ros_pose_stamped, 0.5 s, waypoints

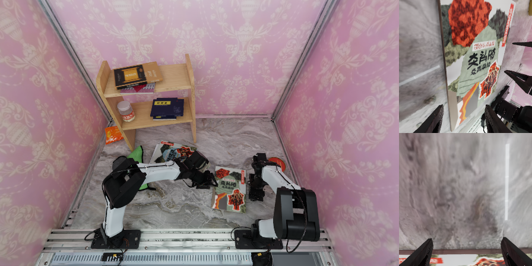R 207 -321 24, 1 0 -100, -98 19 -1, 78. L 228 -116 44, -12 -68 -72, -9 -72 69, 52. Camera -123 -57 885, 64 0 -77, 0 -100 0
right_pose: {position: {x: 0.2068, y: -0.3215, z: 0.0237}, orientation: {x: -0.636, y: 0.772, z: -0.005, w: 0.005}}
right_gripper: {position: 0.0777}
left_pose: {position: {x: 0.2275, y: -0.1163, z: 0.0441}, orientation: {x: 0.925, y: -0.065, z: -0.041, w: 0.371}}
left_gripper: {position: 0.0521}

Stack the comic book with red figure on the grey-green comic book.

right_pose: {position: {x: 0.2003, y: -0.3181, z: 0.0213}, orientation: {x: -0.639, y: 0.769, z: 0.006, w: -0.001}}
right_gripper: {position: 0.0779}
left_pose: {position: {x: 0.2267, y: -0.1162, z: 0.0442}, orientation: {x: 0.925, y: -0.063, z: -0.039, w: 0.374}}
left_gripper: {position: 0.0525}
